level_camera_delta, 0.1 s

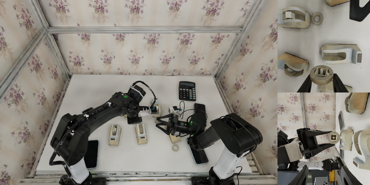R 109 722 399, -97 2 23, 1 100 -4, 57. L 5 742 433, 27 94 21, 9 19 -98, 37. Camera 870, 1 77 64, 100 -1 0

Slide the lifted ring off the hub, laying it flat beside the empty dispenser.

R451495496502492501501 L484463488479526507493
